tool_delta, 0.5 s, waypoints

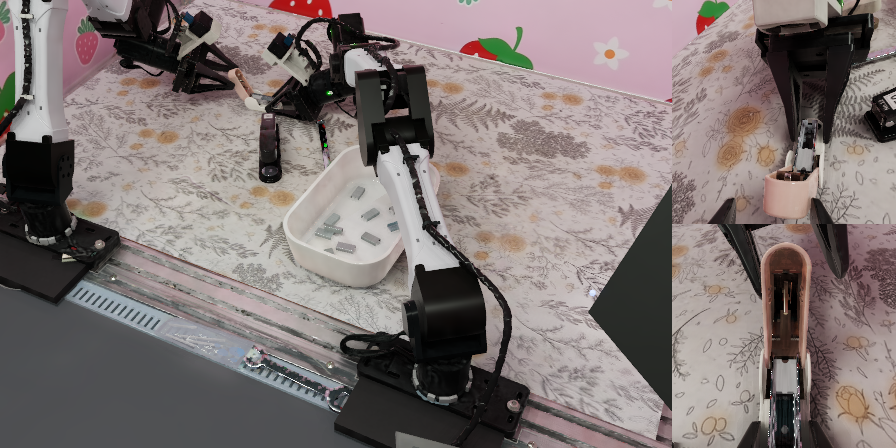R -121 782 1149, -84 48 24, 28 -1 96, 26. L -205 741 1178, 92 39 0, -10 23 -97, 42. Camera 795, -1 69 73, 100 2 0

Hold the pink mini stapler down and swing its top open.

R501495502503501500474 L506497491500508501501
